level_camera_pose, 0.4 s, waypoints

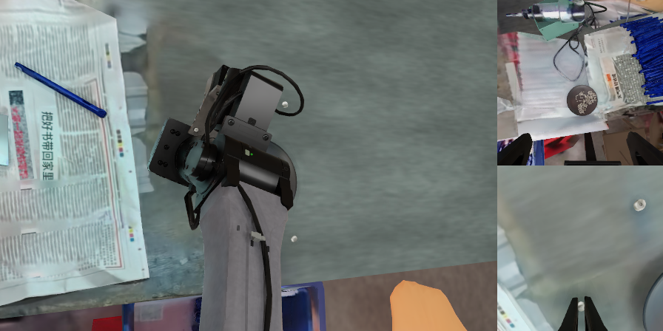R 211 699 120, 7 97 24, 95 0 -30, 8. L -443 406 -7, 5 90 44, 99 0 -11, 92. Camera 715, 39 91 14, 92 -40 0
R553675280507597524595500470008 L389602248505590544599500489092

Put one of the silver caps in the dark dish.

R553666281510595530595500469000
